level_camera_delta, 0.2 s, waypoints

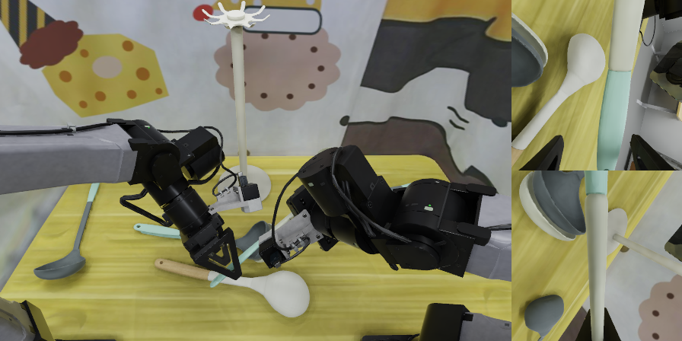R 78 401 275, -30 70 65, -55 -68 48, 6. L -44 430 177, 56 68 -47, 33 -71 -62, 66. Camera 552, 0 75 67, 100 0 0

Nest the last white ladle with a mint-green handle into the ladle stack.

R500501497499498499494 L503491487498501493501
